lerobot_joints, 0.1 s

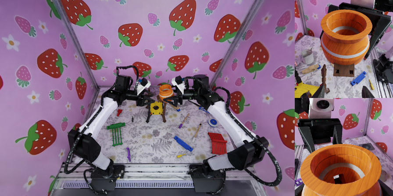R joints 18 83 84 -27 -55 -19, 327 -53 372, 24 93 -26, 96 -26 -5, 84. L joints -20 90 89 -37 60 24, 316 32 353, 6 -95 -29, -98 -11 17, 51. Camera -124 55 882, 64 0 -77, 0 -100 -1
{"right_j1.pos": 18.3, "right_j2.pos": 83.3, "right_j3.pos": 83.6, "right_j4.pos": -27.3, "right_j5.pos": -54.6, "right_j6.pos": -19.2, "right_grip.pos": 89, "left_j1.pos": -20.2, "left_j2.pos": 89.7, "left_j3.pos": 89.5, "left_j4.pos": -36.5, "left_j5.pos": 59.9, "left_j6.pos": 23.6, "left_grip.pos": 54}

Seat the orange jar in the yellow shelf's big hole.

{"right_j1.pos": 18.4, "right_j2.pos": 83.7, "right_j3.pos": 83.6, "right_j4.pos": -27.2, "right_j5.pos": -54.5, "right_j6.pos": -19.0, "right_grip.pos": 46, "left_j1.pos": -20.2, "left_j2.pos": 89.7, "left_j3.pos": 89.5, "left_j4.pos": -36.6, "left_j5.pos": 59.9, "left_j6.pos": 23.7, "left_grip.pos": 54}
